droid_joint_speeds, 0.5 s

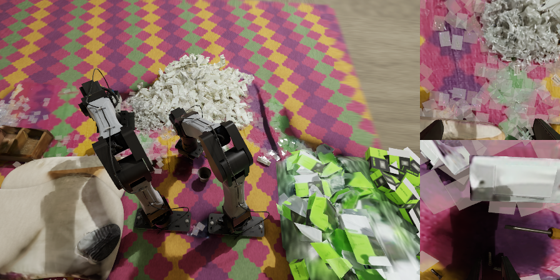R joints 36 107 67 -51 0 59, 260 58 19, 0 0 -100, -38 -92 0, 20. L joints 36 96 78 -56 9 25, 309 329 131, 31 4 -95, 17 -99 2, 88. Camera -179 -30 907, 51 1 -86, 7 -100 2

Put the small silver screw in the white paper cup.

[0.01, 0.06, 0.01, -0.01, 0.01, 0.01, 0.77, 0.00, 0.00, 0.00, 0.00, 0.00, 0.00, 0.05]
